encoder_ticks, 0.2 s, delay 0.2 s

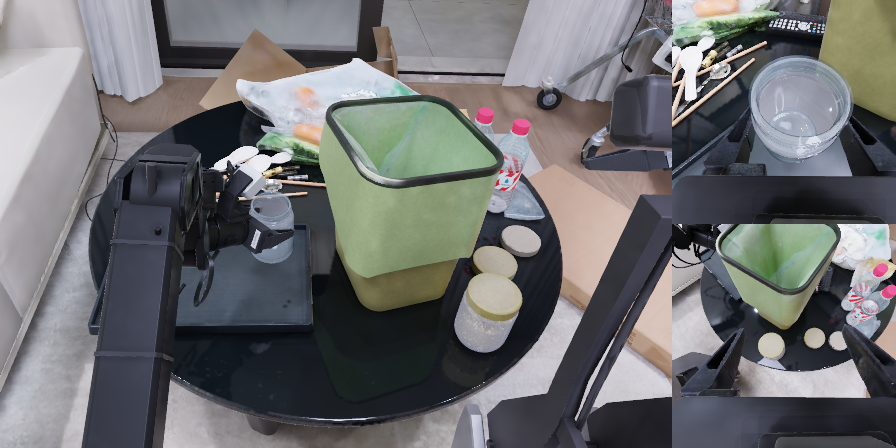R joints 8 97 -84 24 33 -29, 403 -169 372, 49 65 -58, 80 -60 -1, 100. L joints 2 146 -68 -54 -41 19, 537 254 97, 67 -60 -43, -67 -74 -1, 75. Camera -130 191 719, 73 -5 -68, -1 -100 6
2144,3146,1087,2316,2418,1723,100,2068,3710,1278,1435,1582,2266,75

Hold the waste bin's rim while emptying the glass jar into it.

2143,3143,1087,2316,2418,1723,101,2067,3743,1266,1412,1578,2264,52
